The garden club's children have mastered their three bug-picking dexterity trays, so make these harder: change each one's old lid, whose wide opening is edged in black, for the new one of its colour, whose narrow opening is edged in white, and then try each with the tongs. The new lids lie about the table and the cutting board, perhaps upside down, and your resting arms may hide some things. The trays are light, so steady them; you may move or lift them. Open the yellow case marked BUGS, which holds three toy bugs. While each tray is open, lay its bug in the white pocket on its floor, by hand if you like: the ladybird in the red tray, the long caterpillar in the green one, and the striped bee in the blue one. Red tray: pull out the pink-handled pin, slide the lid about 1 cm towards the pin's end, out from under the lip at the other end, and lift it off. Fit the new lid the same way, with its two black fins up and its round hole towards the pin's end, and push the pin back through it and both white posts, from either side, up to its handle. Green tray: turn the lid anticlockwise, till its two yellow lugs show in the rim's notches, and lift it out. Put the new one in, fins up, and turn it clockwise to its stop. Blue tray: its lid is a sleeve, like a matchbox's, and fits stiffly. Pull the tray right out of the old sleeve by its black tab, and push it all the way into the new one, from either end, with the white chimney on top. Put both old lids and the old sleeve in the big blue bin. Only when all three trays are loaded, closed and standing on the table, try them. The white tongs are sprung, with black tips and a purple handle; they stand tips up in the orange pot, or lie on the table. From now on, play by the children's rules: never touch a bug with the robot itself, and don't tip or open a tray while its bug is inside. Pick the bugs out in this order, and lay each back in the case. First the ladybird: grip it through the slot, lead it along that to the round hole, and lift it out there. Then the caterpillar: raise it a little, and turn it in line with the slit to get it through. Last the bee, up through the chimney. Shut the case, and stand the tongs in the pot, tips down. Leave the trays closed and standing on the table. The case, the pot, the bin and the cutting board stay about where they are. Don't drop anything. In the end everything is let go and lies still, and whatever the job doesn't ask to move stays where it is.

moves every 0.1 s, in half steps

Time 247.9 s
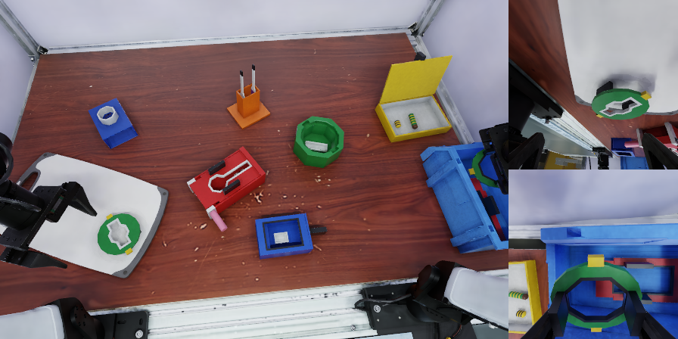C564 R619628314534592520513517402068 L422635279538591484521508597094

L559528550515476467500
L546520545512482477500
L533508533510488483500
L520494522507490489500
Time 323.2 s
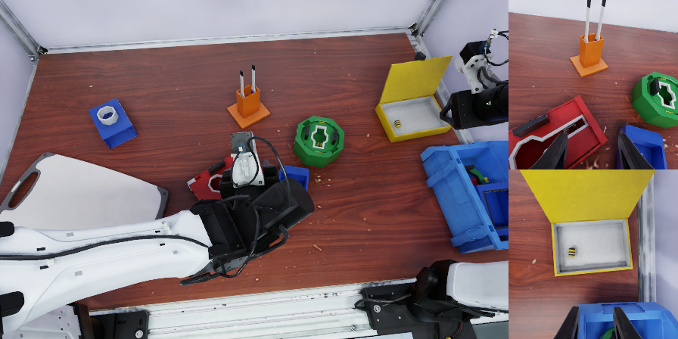C564 R600625344499587550599494513027 L497630318500549587599486507051

R446552603527522509494 L389500586500480500514
R452560582523520508500 L389500582502480498509
R472562558522520504500 L384502573504482496513
R486560543520518502500 L383500569504482496509
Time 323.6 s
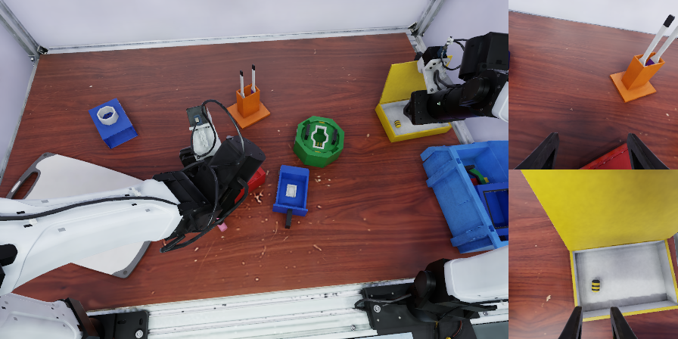C564 R589637354496584555600499509025 L475633331485550585597489524068

R503536530516516500500 L379500562506482497513
R512512525514512497500 L380498558508482497509
R516490522515510495500 L377500546510484497514
R515490516513510495500 L373500540510484497510
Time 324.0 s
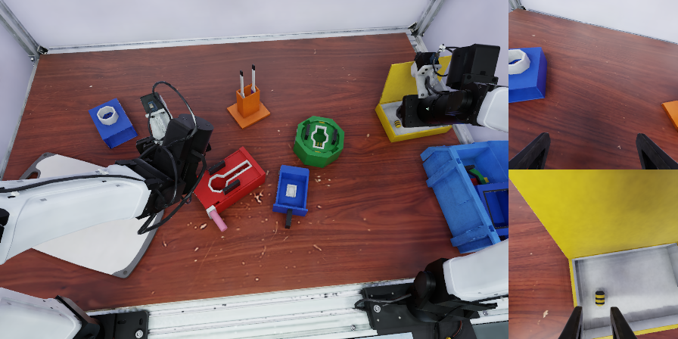C564 R589641356497581558600500506024 L452636340471550581592491538085

R513496507509508495500 L372502532512484497510
R512498503504508496500 L373500528514484499505
R510496503504506496500 L386502519514486499500
R508494503504506496500 L400504516512490501500
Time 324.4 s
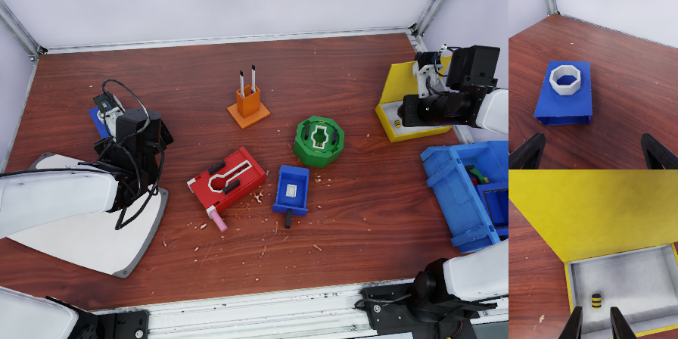C564 R590641357499580560600499503024 L429639342459548578586491551092

R504496502 L426510513510494501500
R502496500 L446514513510498501500
R498494500 L475508510508502501500
R498494500 L493500509508506499500
